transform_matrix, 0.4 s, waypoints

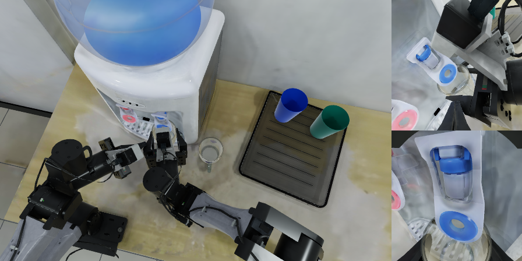R 277 155 118, 92 35 -19, 35 -94 -4, 67. L 219 197 165, 71 -62 -35, -71 -56 -43, 0. Camera 58 14 806, 34 8 -94, 22 -97 0
right matrix: 0.194 0.348 0.917 0.277 0.034 -0.937 0.349 0.155 0.980 -0.036 -0.194 0.118; gripper: 0.067
left matrix: -0.068 -0.705 0.706 0.219 -0.553 -0.562 -0.615 0.197 0.831 -0.432 -0.352 0.165; gripper: 0.000

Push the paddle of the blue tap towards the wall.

right matrix: 0.058 0.380 0.923 0.288 -0.001 -0.925 0.380 0.162 0.998 -0.024 -0.053 0.109; gripper: 0.045
left matrix: -0.061 -0.688 0.723 0.230 -0.554 -0.579 -0.598 0.195 0.830 -0.437 -0.346 0.167
